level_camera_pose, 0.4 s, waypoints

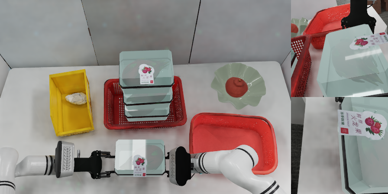R 69 908 260, -46 86 22, 3 -23 97, 38. L -121 909 261, 82 54 16, 4 24 -97, 38. Camera 967, -1 87 50, 100 1 0
R517727315454586522503477597038 L470727315582554516504524403038

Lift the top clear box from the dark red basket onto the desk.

R517731315451584522504476597037 L469732316583553516504524403037
